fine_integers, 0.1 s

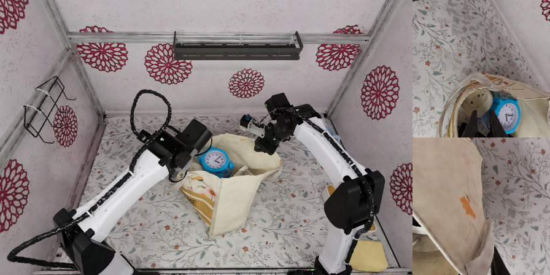R 396 -133 204, 26 29 -92, 84 -54 7, 17. L 309 162 276, 60 24 -76, 73 -55 40, 15. Camera -128 62 891, 64 -1 -77, -1 -100 0
39625,-13323,20354,-25916,-14274,-5674,1706,30928,16243,27606,24687,14419,10379,1540

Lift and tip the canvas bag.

39416,-12874,21833,-25576,-14454,-6275,0,29198,16268,24320,26166,14662,8984,0
